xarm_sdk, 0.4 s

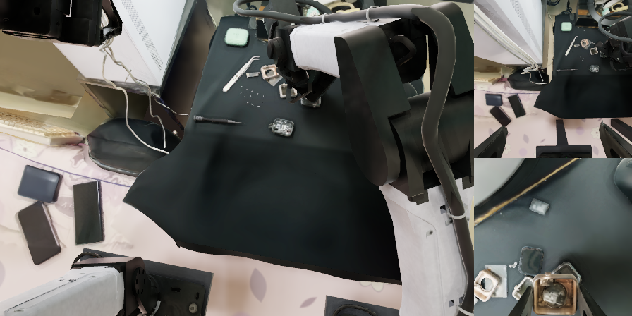R 466 -23 59, 38 -22 -90, -58 -81 -5, 43. L 269 243 426, 45 -1 -89, -2 -100 0, 92. Camera 60 6 681, 32 15 -94, 18 -98 -9
right.set_servo_cartesian([466.3, -22.6, 59.3, -176.7, -25.9, -37.1])
right.set_gripper_position(399)
left.set_servo_cartesian([269.4, 242.7, 426.3, 180.0, -26.7, -1.0])
left.set_gripper_position(850)

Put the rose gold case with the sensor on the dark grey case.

right.set_servo_cartesian([458.7, -25.8, 28.4, -179.3, -24.4, -35.6])
right.set_gripper_position(356)
left.set_servo_cartesian([269.5, 242.7, 426.4, 180.0, -26.7, -1.0])
